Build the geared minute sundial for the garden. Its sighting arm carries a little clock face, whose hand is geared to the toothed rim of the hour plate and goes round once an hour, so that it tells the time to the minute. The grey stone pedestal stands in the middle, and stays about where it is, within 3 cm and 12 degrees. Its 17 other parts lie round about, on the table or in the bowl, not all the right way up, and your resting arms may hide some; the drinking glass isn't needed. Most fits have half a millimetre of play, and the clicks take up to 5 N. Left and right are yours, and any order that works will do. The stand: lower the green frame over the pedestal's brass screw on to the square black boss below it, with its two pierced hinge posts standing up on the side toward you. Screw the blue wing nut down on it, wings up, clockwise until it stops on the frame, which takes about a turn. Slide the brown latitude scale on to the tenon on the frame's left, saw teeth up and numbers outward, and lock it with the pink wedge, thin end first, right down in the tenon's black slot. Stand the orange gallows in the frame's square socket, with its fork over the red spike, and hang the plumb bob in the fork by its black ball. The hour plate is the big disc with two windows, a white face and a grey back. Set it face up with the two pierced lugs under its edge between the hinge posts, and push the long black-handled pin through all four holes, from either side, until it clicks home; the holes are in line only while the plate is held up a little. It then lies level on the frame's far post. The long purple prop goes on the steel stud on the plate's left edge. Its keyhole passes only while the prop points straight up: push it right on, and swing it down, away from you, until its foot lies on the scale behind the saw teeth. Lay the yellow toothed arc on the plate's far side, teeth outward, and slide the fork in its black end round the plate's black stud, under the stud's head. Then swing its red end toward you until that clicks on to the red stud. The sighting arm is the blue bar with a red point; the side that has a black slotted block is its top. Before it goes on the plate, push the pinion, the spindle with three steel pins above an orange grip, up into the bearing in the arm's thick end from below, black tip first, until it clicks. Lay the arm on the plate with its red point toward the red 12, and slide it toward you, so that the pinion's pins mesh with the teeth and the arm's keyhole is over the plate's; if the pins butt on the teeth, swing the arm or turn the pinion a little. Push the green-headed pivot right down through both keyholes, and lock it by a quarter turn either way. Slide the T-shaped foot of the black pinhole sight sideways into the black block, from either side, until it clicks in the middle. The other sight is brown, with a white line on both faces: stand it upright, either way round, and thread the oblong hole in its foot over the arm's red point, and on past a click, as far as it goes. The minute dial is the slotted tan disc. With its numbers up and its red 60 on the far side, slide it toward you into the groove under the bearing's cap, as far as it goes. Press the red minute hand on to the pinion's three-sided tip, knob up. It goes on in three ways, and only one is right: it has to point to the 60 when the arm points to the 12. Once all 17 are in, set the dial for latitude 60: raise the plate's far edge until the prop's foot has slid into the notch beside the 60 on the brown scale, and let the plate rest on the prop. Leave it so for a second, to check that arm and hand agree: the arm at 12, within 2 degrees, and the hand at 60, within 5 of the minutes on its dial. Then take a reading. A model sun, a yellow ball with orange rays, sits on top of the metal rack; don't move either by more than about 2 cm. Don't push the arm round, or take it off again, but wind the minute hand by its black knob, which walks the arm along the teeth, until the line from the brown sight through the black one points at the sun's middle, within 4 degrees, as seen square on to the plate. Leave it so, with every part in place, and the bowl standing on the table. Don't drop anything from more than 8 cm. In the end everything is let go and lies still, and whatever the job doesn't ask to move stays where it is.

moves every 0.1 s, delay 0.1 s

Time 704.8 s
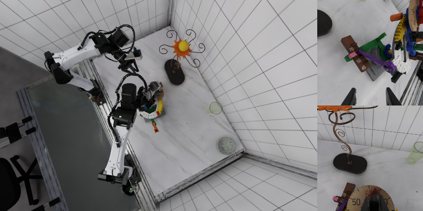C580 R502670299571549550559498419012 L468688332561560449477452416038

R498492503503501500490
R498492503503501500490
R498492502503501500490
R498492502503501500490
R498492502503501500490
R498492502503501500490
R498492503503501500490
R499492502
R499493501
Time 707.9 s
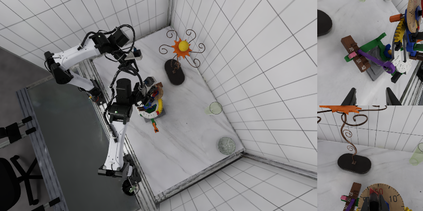C580 R497669303572549550558497419012 L468688332561560449477452416038

R486513512499497503490
R485515511499497503490
R483519510498496503490
R482523509496496504490
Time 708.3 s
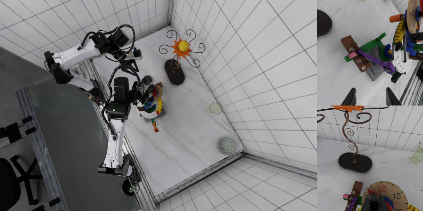C580 R495669304572549549558496419012 L468688332561560449477452416038

R482528506494496504490
R482532504493497504490
R483527501495497503490
R484522499496497503490
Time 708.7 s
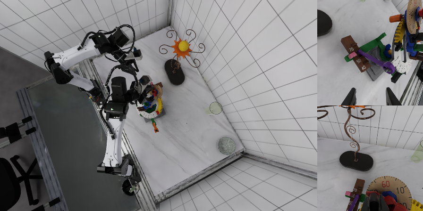C580 R492671305573549548558495418012 L468688332561560449477452416038

R485521496496497503490
R486518494496496504490
R486519492496496504490
R488518491495497503490
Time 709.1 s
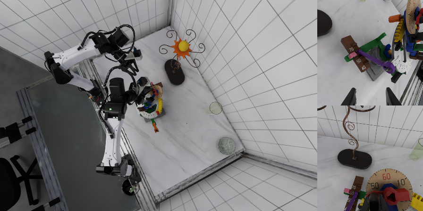C580 R490674303573549547557494418012 L468688332561560449477452416038

R490518489495498503490
R492517487495498502490
R494517485495498502490
R496514484495499501490
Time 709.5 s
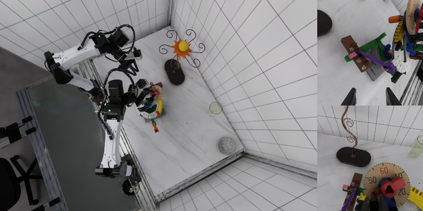C580 R489676301574550546556492418012 L468688332561560449477452416038

R499509484496500501490
R500508483496500501490
R503507481496501500490
R506505480497501499490
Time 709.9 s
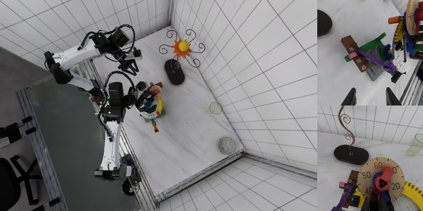C580 R489677298574550545556491417012 L468688332561560449477452416038

R510504480496501499490
R513503481496501500490
R514501482496501499490
R513500483497500499490
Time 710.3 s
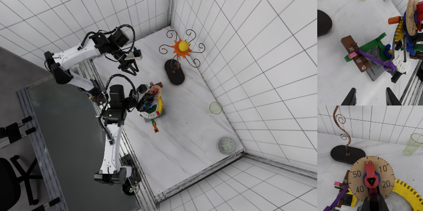C580 R492676295576549543554491416012 L468688332561560449477452416038

R512498485498500499490
R511498487
R511497489498500499490
R511497489498500499490
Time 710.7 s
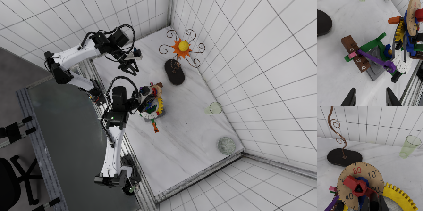C580 R495674293577547543552492415012 L468688332561560449477452416038

R508499489
R506500489
R504502489497499500490
R504502489496499500490
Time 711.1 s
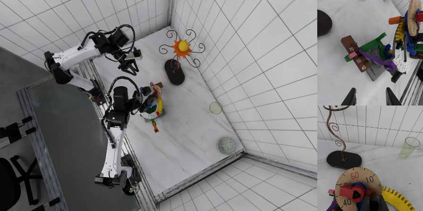C580 R496673293577546543552493415012 L468688332561560449477452416038

R504502489496499500490
R503502489496499500490
R504502489496500500490
R504502489496500500490
R504502489497500500490
R504502489497500500490
R504502489496499500490
R504502489496500500490
R504502489497500500490
R504502489497500500490
R504502489497500500490
R504502489497500500490
R504502489497500500490
R504502490496500500490
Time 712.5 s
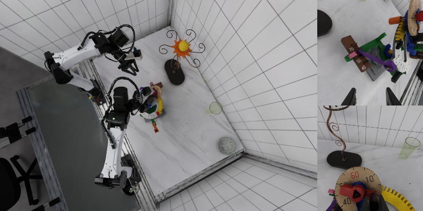C580 R496673292577546544552494415012 L468688332561560449477452416038

R503502492496500500490
R503503493496501499490
R503502493496501499490
R503502493496501499490
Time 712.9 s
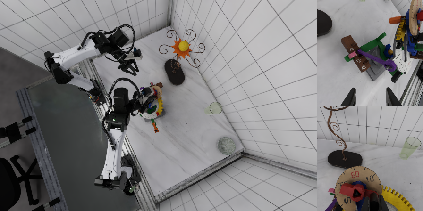C580 R496673292576547545553494416012 L468688332561560449477452416038

R503503493496501499490
R503503493496501499490
R503503493496501499490
R500507494497501500490
R497512495497501502490
R504504496498502501490
R510496497499502500490
R512494499
